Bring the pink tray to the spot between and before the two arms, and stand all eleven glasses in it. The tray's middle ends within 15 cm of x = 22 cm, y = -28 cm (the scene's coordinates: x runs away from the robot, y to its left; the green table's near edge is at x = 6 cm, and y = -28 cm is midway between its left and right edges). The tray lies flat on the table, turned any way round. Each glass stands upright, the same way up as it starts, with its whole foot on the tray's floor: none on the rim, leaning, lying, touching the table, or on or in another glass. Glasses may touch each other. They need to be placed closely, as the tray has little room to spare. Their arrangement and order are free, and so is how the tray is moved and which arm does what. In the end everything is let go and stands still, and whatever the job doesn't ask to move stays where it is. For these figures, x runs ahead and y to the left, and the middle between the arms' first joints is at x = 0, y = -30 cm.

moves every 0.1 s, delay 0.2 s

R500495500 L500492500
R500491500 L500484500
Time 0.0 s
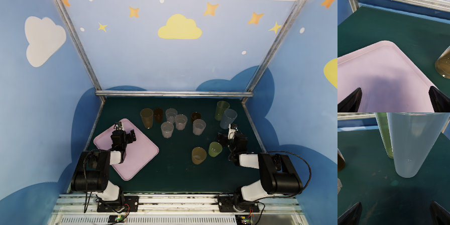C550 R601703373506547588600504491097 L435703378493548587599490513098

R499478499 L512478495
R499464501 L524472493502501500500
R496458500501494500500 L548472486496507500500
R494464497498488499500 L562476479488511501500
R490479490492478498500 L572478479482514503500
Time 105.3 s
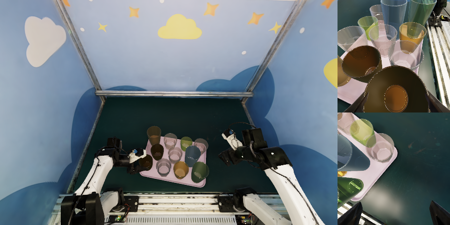C550 R580671327478586546589498546096 L479689323586550511512501401070

L498522500
L498518501
L498515502
L499515501
L499514500
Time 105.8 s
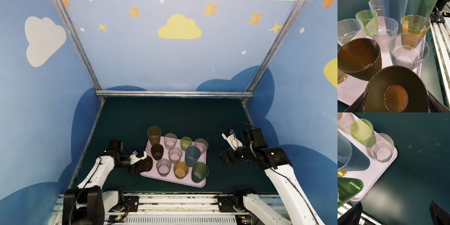C550 R580671327478586546589498546096 L479695323586550511512501401070

L499514500
L499514500
L499511499
L499508499
L499505499
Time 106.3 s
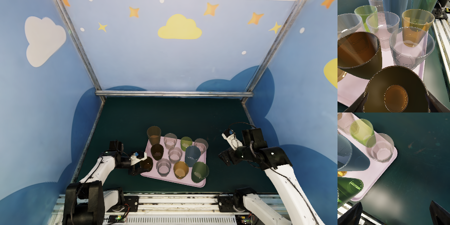C550 R580671327478586546589498546096 L479699324586550511512502401070

L499505498
L499505497
L499505497
L499504497
L499503498
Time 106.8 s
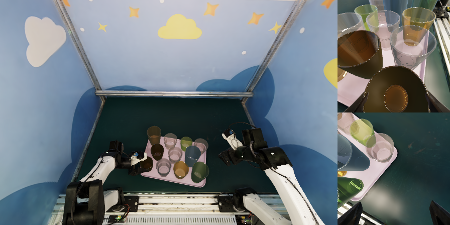C550 R580671327478586546589498546096 L479699324586550511512503401070

L500502499
hold
hold
hold
hold
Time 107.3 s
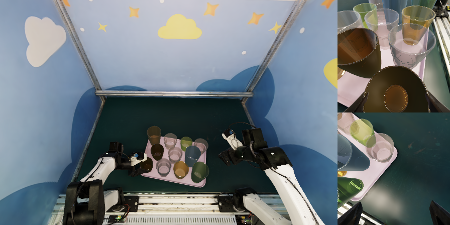C550 R580671327478586546589498546096 L479700323586550511512503401070

L500500500500499501514
L500500500500499501513
L499500500500499501510
hold
hold
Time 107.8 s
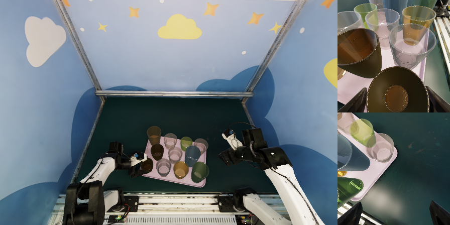C550 R580671327478586546589498546096 L478699323586550512512504401082

hold
L500493500
L500484500
L499466501499496502500
L497450503500491504500
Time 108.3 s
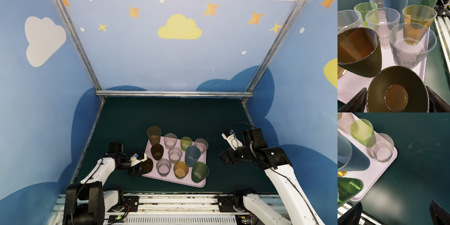C550 R580671327478586546589498546096 L478699323585550512513503401082

L491445504497479510506
L487450502491468514506
L476461504484460515508
L466468509481454515505
L454479514479450515508
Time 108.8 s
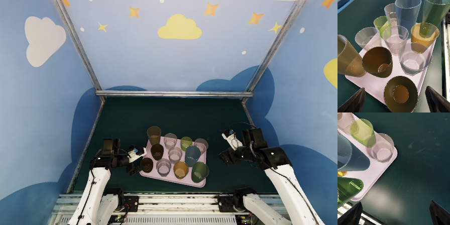C550 R580671327478586546589498546096 L476678324574559533532511406090

L447487514479450516506
L445494513480452515500
L446499513481454513500
L458507510485463511500
L470510507490470509500
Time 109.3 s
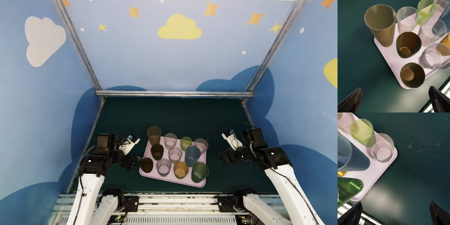C550 R580671327478586546589498546096 L459673329538580546577500436097

L481505505496480506500
L488499506500488504500
L491498505501493503500
L494497505501496502500
L496497505502497502500
